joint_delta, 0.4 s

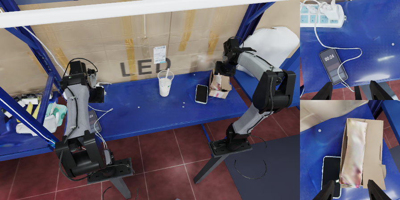R joints -8 87 74 -49 7 13, 366 -379 163, 44 -18 -88, -39 -92 0, 53. L joints 5 69 71 -65 7 12, 278 321 212, 45 -6 -89, -14 -99 -1, 59. Camera -248 159 815, 61 -12 -79, -19 -98 -1

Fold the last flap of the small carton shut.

R527453497468547560507 L500500500500500500501
